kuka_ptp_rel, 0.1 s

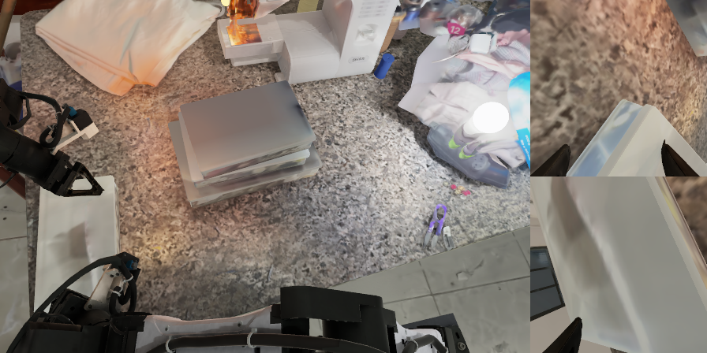R joints 77 133 96 -16 24 104, 190 232 36, 51 46 -73, -37 -65 -67, 59. L joints 0 135 107 -73 35 45, 414 215 38, -14 -56 -82, -64 -58 51, 75. Camera 56 7 703, 43 -18 -89, -21 -97 9

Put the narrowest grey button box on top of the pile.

R: PTP_REL {A1 0.02, A2 0.03, A3 0.03, A4 0.07, A5 -0.06, A6 -0.02}
R: GRIP(60.0)
L: PTP_REL {A1 0.01, A2 -0.09, A3 -0.12, A4 0.04, A5 -0.05, A6 0.02}
L: GRIP(76.1)
